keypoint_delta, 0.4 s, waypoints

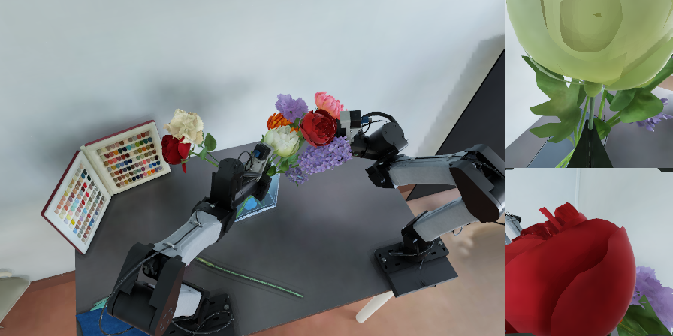R 135 693 573, -97 -25 3, 5 -10 99, 1. L 40 795 554, 58 30 75, 78 6 -63, 2. Camera 1001, 0 82 57, 100 0 0

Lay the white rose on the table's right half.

R500502499500500503499501494 L502486503496497503503497498
